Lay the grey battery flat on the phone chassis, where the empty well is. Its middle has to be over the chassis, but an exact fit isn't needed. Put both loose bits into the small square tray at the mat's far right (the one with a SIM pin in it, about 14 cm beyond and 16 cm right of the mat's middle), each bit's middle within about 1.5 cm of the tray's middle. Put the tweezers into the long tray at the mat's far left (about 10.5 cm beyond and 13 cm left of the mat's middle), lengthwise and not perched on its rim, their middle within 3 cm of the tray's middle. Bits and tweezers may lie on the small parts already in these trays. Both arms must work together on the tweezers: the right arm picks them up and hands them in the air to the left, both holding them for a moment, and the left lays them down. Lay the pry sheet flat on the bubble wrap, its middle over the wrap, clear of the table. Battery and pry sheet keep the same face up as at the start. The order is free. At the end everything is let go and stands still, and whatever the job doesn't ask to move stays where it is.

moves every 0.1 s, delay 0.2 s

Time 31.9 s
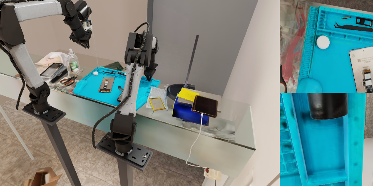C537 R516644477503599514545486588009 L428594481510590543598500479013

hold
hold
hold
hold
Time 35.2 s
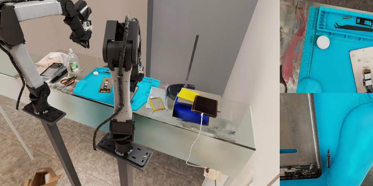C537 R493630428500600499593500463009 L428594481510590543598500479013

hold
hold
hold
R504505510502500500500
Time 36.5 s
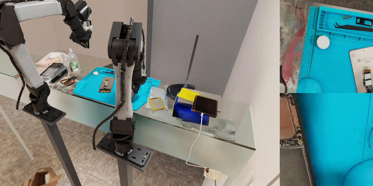C537 R496640439500600502591501459009 L428594481510590543598500479013

R502518498497501500500
R502517496496501501500
R502514497497501500500
R502511498497501500500
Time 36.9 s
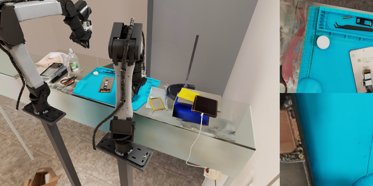C537 R497643439500600502591501459009 L428594481510590543598500479013

R502510498
R502510498
R503510498
R503510498
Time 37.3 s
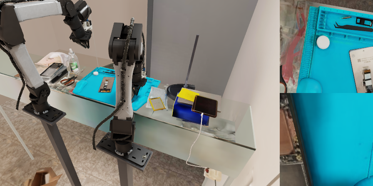C537 R497643439500600502591501459009 L428594481510590543598500479013

R502508498
R502504499
hold
hold
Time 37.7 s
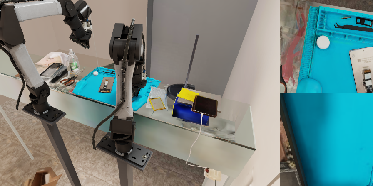C537 R497646438500600499591500458009 L428594481510590543598500479013

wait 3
R500500498
R499500496
R498500492
R497500488
R495500485
R494500482
R492501481
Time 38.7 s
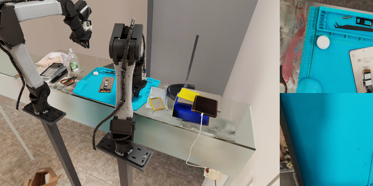C537 R497646438500600502591501458009 L428594481510590543598500479013

R492501481497500501500
R492501481497500501500
R491501481497499501500
R490501480496499501500
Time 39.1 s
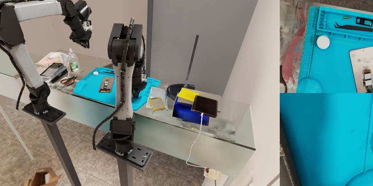C537 R497646435500600503590501457009 L428594481510590543598500479013

R489501479495499501500
R490502480495499501500
R491502480495499501500
R491502481495499501500
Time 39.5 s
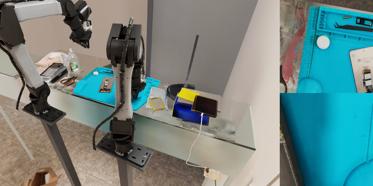C537 R495646433500600504590501457009 L428594481510590543598500479013

R492502482495499501500
R493502483494499501500
R493502484494499501500
R494502484494499501500
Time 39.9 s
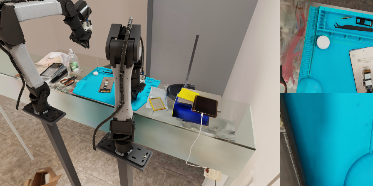C537 R495646432500600504590502457009 L428594481510590543598500479013

R494502484494499501500
R494502484494499501500
R494502485494499501500
R495502487495500501500
R496502489496500501500
R497502490496500501500
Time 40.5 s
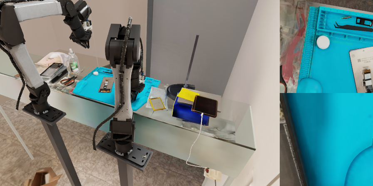C537 R494646431500600503591501458009 L428594481510590543598500479013

R498502492497500501500
R499502493497500501500
R500502494
R500502494
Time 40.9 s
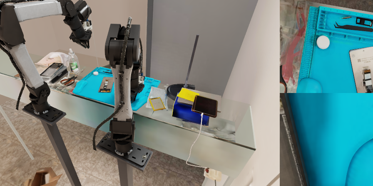C537 R493646430500600502591501458009 L428594481510590543598500479013

R500502495
R500501495
R500502495
R501502496
R501502496
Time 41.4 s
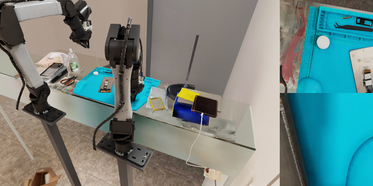C537 R493646429499600501591501458009 L428594481510590543598500479013

R501501496
R500501496
R500501497
R500501497
R501501497
R501502497
R501501498
R501501498
R501501498
R501501498
R501501498
R501501498
R501501498
R501501498
R501501499
R501501499
hold
R501501499499500499495
R501501499499500499495
hold
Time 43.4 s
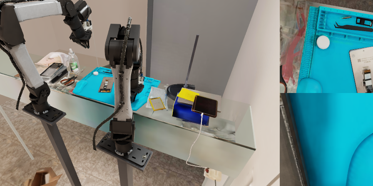C537 R493646428499600500591500458004 L428594481510590543598500479013

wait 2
R500495501500500500504
R500489501
R500477503
R502466508
R505464516505501499500
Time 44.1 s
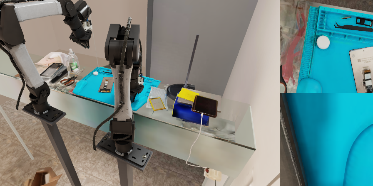C537 R492645426498600495591500458003 L428594481510590543598500479013

R505465528510501499500
R504471533514501500500
R504477533515501500500
R503481532515501500500
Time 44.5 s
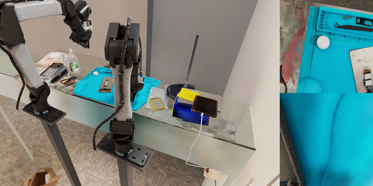C537 R493640422500599486591494459003 L428594481510590543598500479013

R503482533516500500500
R503482535517500500500
R503482536517500500500
R502484533516500500500
